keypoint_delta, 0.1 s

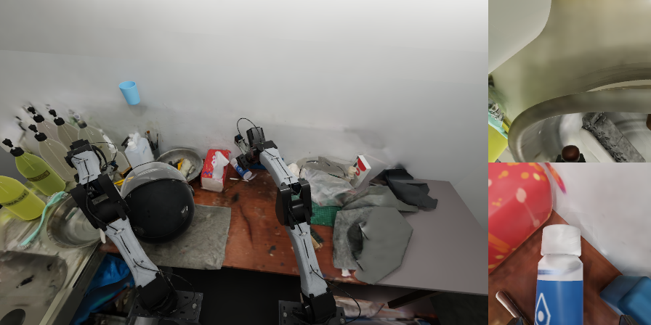R 25 743 697, -30 81 50, 78 -9 62, 63. L -607 752 520, -43 90 -1, 83 39 -41, 8. Camera 837, 2 73 68, 100 -3 0

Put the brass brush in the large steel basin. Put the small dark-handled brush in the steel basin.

R500497499497501499504500505 L501502500486494504500499498
